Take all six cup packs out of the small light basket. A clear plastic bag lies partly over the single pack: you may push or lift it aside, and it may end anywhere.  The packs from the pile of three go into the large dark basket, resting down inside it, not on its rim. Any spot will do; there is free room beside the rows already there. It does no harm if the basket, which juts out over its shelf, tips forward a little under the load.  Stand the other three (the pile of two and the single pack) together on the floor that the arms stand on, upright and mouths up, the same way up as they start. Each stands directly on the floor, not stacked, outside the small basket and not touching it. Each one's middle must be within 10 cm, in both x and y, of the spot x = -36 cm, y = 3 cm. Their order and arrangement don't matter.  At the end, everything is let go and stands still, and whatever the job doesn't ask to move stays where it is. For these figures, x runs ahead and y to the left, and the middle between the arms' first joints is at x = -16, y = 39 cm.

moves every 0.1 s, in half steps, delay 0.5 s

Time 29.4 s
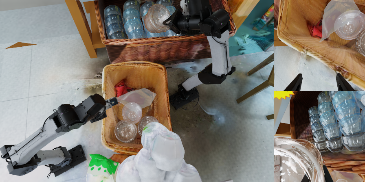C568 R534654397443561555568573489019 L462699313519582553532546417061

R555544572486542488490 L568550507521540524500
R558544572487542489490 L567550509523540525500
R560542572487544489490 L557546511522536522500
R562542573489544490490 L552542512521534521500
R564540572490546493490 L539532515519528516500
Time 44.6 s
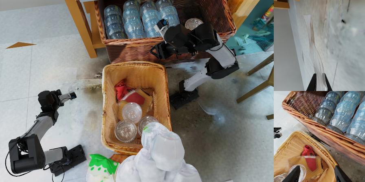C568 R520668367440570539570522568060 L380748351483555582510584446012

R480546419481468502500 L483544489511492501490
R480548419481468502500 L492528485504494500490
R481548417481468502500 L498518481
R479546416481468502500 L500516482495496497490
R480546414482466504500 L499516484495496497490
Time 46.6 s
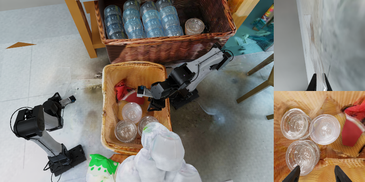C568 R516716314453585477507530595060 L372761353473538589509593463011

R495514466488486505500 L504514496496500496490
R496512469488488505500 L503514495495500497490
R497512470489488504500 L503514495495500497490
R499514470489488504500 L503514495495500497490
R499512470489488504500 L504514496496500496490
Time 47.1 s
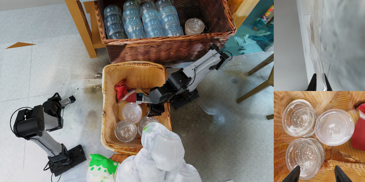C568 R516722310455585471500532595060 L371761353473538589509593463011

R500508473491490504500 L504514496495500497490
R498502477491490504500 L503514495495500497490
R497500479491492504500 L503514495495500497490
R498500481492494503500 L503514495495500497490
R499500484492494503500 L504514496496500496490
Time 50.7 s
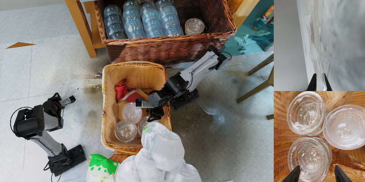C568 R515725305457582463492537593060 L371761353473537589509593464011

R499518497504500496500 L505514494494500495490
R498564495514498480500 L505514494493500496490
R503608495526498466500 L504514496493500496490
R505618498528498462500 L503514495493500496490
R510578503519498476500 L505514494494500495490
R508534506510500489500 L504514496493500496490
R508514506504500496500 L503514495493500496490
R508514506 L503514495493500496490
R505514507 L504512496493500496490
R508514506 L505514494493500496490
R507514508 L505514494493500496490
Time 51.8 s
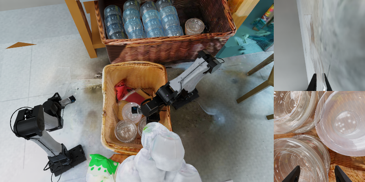C568 R515740303471592473496527596060 L371761353473537589509593464011

R507514508504500496500 L504514496493500496490
R507514508504500496500 L504514496494500495490
R507514508504500496500 L505514494494500495490
R507514508504500496500 L504514493493500496490
R508514506504500496500 L505514494493500496490
R508514506 L505514494493500496490
R506512505 L504514496493500496490
R506510505 L505514494493500496490
R506510505 L505514494494500495490
R506510505 L505514494494500495490
R506510505 L505514494493500496490
R506510505 L504514496493500496490
R504508504 L503514495493500496490
R503508504 L505514494494500495490
R503506504 L505514494493500496490
R503506504 L505514494493500496490
R503506504 L504514493493500496490
R503506504 L505514494494500495490
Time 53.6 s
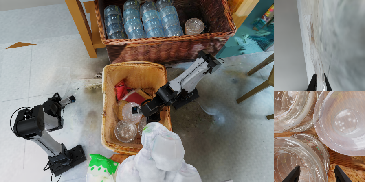C568 R515741303472592473496527596060 L371761353473537589509593464011

R503506504 L505514494493500496490
R503506504 L505514494493500496490
R503504504 L505514494493500496490
L505514494493500496490
L505514494494500495490
L505514494494500495490
L504512496494500495490
R499500502500500500460 L504514496493500496529
R499500502500500500460 L503514495495500497529
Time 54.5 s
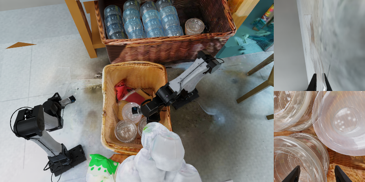C568 R516741304473593474497526597060 L371761353473537589509593464011

R500500500500500500460 L504508496496500498521
R500500500500500500479 L502490505
R499500502500500500483 L501484507506500501500
R499500502500500500483 L501484507506500501500
R500500500500500500483 L501484507506500501500
R504470502493500510490 L504474491506500501500
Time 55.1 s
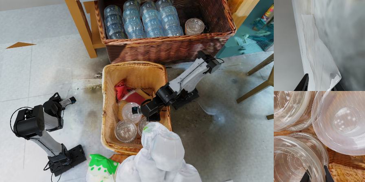C568 R516741304473593474497526597017 L372765351473543586511590458039

R509440504486500520490 L510462476506502501500
R512426504481500524490 L511458470506502501500
R505410512479504521490 L513448475510502503500
R497410519479510512490 L512444477512502504500
R496416522480512504490 L512448477512502504500
R489406530479518503490 L511446474510502503500
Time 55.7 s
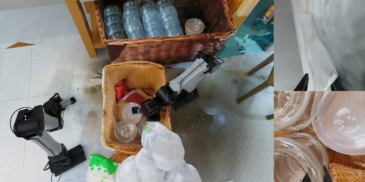C568 R517740304472592473496527596017 L372765348473545585512590457039

R493402537478522504490 L512448472510502503500
R496408538479522503490 L512450472510502503500
R500412545479524503490 L513454470508502502500
R501414547479526503490 L513458469
R502420546480526504490 L513460470
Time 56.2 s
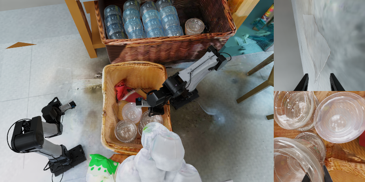C568 R517726309463587468500535594017 L375759340473544586512590458039

R504418547480528508490 L509472482
R504416549479528510490 L505488494
R504420549479528510490 L504496500
R504416549481530511490 L502488505
R504416549480530513490 L503480508508502502500
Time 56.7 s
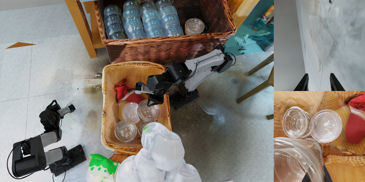C568 R516713321457584468517542589017 L377750333472541587511591461039

R504420545481528511490 L502476510510502503500
R505420547480528513490 L501476512510502503500
R507418548482530513490 L498472513512502504500
R505424543482528513490 L498472513512502504500
R504424545484528514490 L500472513512502504500
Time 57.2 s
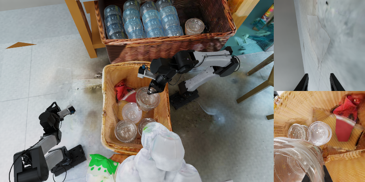C568 R515702332448581472534549580017 L378752331473545585512589457039

R505424547484530514490 L500472513512502504500
R504432542485526513490 L500472513512502504500
R504428542486528515490 L500472513512502504500
R504428545485530517490 L500470513512502504500
R503432539487526518490 L500472513512502504500
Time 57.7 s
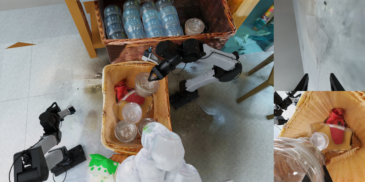C568 R516690345439576480549557566017 L378753330473545585513589456039

R504428542486528520490 L498472513512502504500
R503424544486528520490 L498474513512502504500
R503430539487526521490 L499474511512502504500
R504428540489526521490 L501474512510502503500
R508426542488528523490 L501478512510502503500
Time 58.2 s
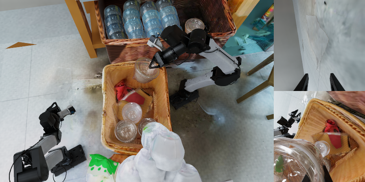C568 R517679357432573491560563549017 L378752330473545585512589457039

R504428540491524522490 L500478509510502503500
R507430544493526523490 L500478509510502503500
R513432547493530523490 L500480509508502502500
R512438539494526521490 L502480510508502502500
R516442544496528521490 L502480510508502502500
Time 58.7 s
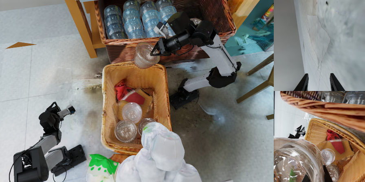C568 R518669368426567502565570531017 L377752331473544586512590458039

R522446549496532521490 L502480510508502502500
R534452562498542517490 L500480509508502502500
R539456564499544515490 L500480509508502502500
R547468563499544511490 L500480509508502502500
R552478566499548506490 L500482509508502502500
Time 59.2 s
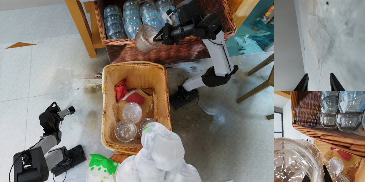C568 R521660380423562516564576513017 L377752331473544586512590458039

R555490563499546502490 L500482509508502502500
R557496560499546497490 L502482510508502502500
R562504560499546493490 L503484508506502501500
R564510561498546490490 L501486507506502501500
R566514560499544488490 L499488506
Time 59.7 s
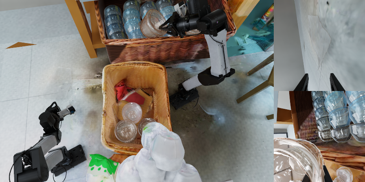C568 R529657394430560537562578490017 L377751331473543586512590458039

R566518560498544486490 L501488507
R565522557496542485490 L502490505
R564526559495542484490 L502490505
R568528561494544486490 L502492505
R571526560494544486490 L502492505
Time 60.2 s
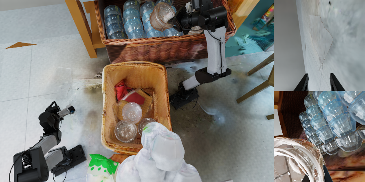C568 R541661406448568552561572467017 L377750331473542586512591459039

R573522559495546488490 L502492505
R572520561496548489490 L502492505
R573520559497552492490 L502492505
R576518558498554495490 L502492505
R578518559502556496490 L502492505
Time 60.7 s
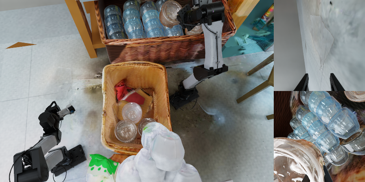C568 R553669417471577556558561446017 L377750331472542587511591460039

R580518560504558497490 L503494504
R580522555504558497490 L503496504
R581524554504560496490 L501498503
R579530548504560496490
R579532544507560495490
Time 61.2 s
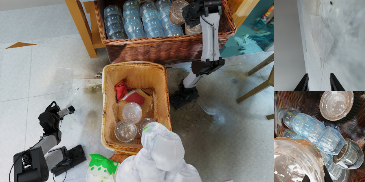C568 R567677426494584554542551425017 L377750332473541587511591461039

R573534537507556495490
R564530532510550494490
R555524529510544494490
R539508524512532495490
R534506521512528495490
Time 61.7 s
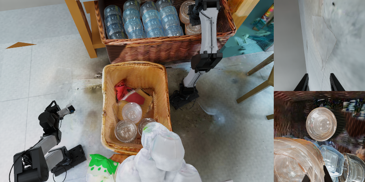C568 R580686434514587547516545412017 L377749332473540588511592462039

R530506517509524496490
R529510514507524495490
R527506513507522495490
R525506513507520495490
R523506512506518496490
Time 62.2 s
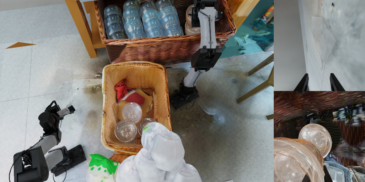C568 R588694437527587541497543410017 L378749332473540588511592461039

R523506512506518496490
R523506512506516496490
R521502511506514496490
R518496509507510495490
R515492510507508495490
